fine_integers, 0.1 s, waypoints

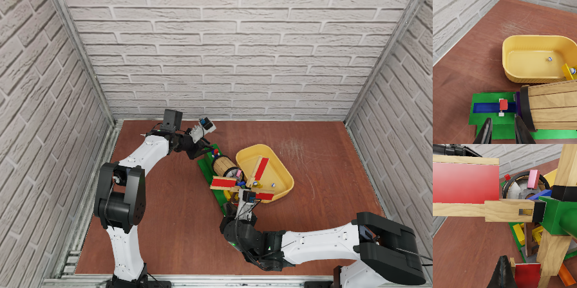R 228 26 147, 88 31 -36, 15 -90 -40, 0. L 458 97 169, 34 -73 -59, -91 -42 0, 23. Camera -131 70 901, 63 0 -77, 0 -100 0
22797,2589,14694,-22844,1213,-14521,0,45836,9707,16870,20494,-13096,10427,2328

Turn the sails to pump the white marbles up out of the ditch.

22691,1588,13746,-23058,1333,-14581,0,45875,9734,16790,20442,-13023,10372,2260
